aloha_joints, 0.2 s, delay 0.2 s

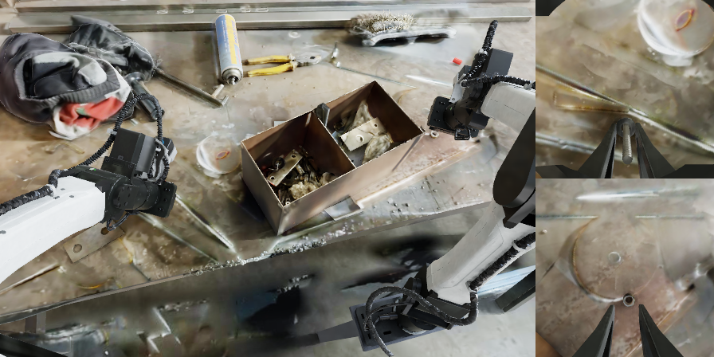R joints -32 108 70 -26 0 0, 374 -542 48, 38 -24 -89, -52 -85 0, 31. L joints -30 103 60 -24 0 0, 341 116 23, 33 -20 -92, -50 -87 1, 26. Camera 3 -6 700, 43 -14 -89, -23 -97 4
[-0.518, 1.797, 1.039, -0.415, 0.007, 0.001, 0.27, -0.552, 1.878, 1.223, -0.449, 0.002, -0.004, 0.33]

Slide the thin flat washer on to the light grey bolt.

[-0.518, 1.801, 1.031, -0.398, 0.007, 0.001, 0.24, -0.552, 1.878, 1.223, -0.449, 0.002, -0.004, 0.33]
